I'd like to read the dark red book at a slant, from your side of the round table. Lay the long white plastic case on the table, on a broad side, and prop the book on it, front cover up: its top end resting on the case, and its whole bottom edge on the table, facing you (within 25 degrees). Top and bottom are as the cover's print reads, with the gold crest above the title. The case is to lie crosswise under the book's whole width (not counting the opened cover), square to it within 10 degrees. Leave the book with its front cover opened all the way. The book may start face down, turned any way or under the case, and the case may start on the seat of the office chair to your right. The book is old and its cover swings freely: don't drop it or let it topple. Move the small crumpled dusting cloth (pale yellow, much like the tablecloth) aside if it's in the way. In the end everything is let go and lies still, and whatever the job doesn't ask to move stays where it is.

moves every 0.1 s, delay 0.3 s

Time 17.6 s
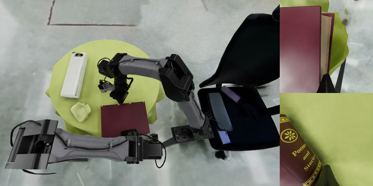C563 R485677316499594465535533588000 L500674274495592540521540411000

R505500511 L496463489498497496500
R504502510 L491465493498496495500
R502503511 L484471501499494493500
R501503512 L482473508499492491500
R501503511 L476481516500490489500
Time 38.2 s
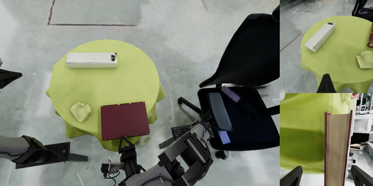C563 R490676270465540585492409540084 L392627324565546561563513423000

L502501498498500497500
L500502499
L499503500
L499503500
L499503501
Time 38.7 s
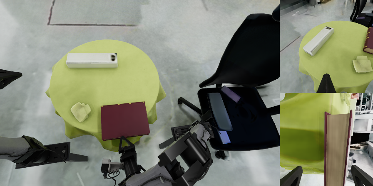C563 R490676270465540585493409541084 L395624322567543561563510423000

L499503501
L499502501
L499502501
L499502501
L499502501
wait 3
R499500509
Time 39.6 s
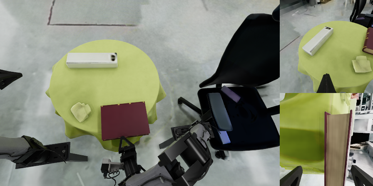C563 R490676270465540585493409541084 L395624322567543560563509423000

R498501519
R495500528
R488495528498499503500
R483492524496498506500
R481493521496498506500
R482485509497497506460
R483476500497497507460
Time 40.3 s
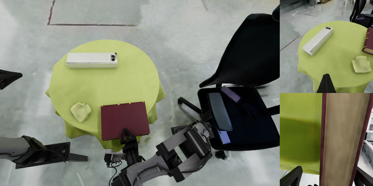C563 R493678281470540587488408538085 L395624322567543560563509423000

R485473494495497506461
R487471493494497504467
R488465494495497504468
R489460494496497503469
R490467494498497501472
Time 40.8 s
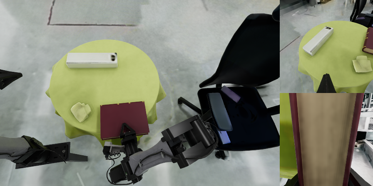C563 R491674286469538587491408538060 L394625322567543560563509423000

R490474493499497500475
R490479493500496500476
R490481493500496500477
R490481493500496501477
R490481493500496501490
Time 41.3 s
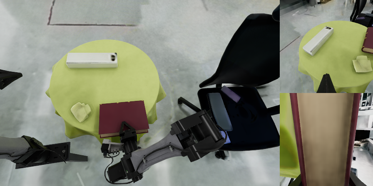C563 R491668287469541586494409541051 L394625322567543560563510423000

R491482493500496501490
R492485494500496501490
R495491495501497500479
R497496497502498500481
R498498497501499500482
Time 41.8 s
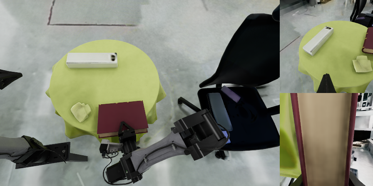C563 R489665286468542585494410542048 L394625322567543560563510423000

R499499498501499501482
R499499498
hold
hold
hold
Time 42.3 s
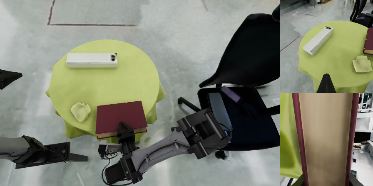C563 R488664286467542585492410542046 L394625322567543560563510423000

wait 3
R500487501
R500473501
R499462503499501502490
R498453505498501504490
R498455513498502507490
R496458521499503510490
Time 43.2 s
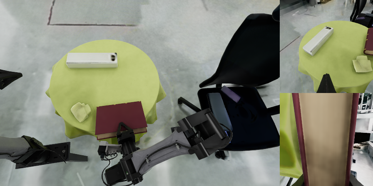C563 R488662284467543584491410543045 L394625322567543560563510423000

R493462529497506514490
R489467536493508518490
R486463540490510522490
R485459540488510524490
R482453538487510526490
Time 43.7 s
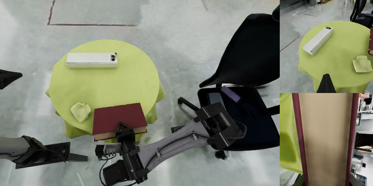C563 R487655283465554577493417555045 L394625322567543560563510423000

R479451536485510528490
R478452535484511529490
R476453535483511530490
R472452534482511533490
R468448532481511536490
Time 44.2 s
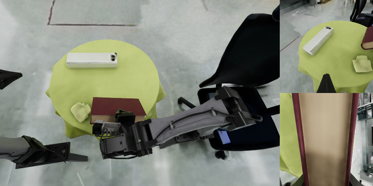C563 R485647295464564568509430571045 L394625322567543560563509423000

R464445532481512538490
R461443531481512540490
R458444532480513543490
R457444532479513544490
R459445524484511541490
